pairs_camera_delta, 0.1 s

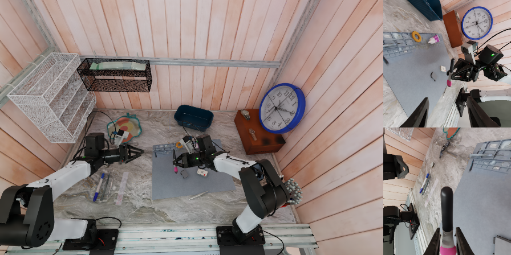R -74 168 819, -88 23 42, 46 14 88, 20. L -236 117 775, 88 -3 47, 43 -37 -83, 50. Camera 853, 4 -64 -77

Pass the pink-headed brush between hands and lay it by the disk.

R: position x=-24 y=-51 z=-58 rotation rx=+1.0 ry=-20.6 rz=+12.3 grip=-8 | L: position x=+61 y=-25 z=-11 rotation rx=+8.1 ry=+18.2 rz=+2.5 grip=+1
